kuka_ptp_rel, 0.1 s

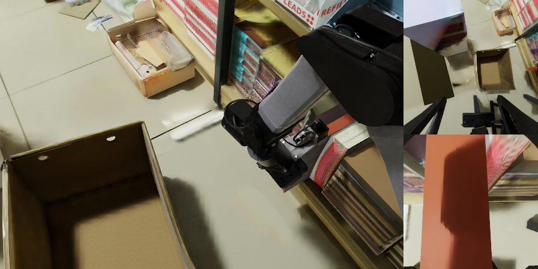R joints 20 134 62 -22 31 96, 327 -282 -267, 11 -50 -86, -97 -25 2, 4. L joints 11 75 99 -84 7 11, 274 354 171, 50 -1 -87, -2 -100 0, 92. Camera -6 14 439, 55 -16 -82, -28 -96 0

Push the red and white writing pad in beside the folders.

R: PTP_REL {A1 -1.85, A2 -0.57, A3 -0.48, A4 1.72, A5 0.15, A6 -2.10}
R: GRIP(2.7)
L: GRIP(92.0)
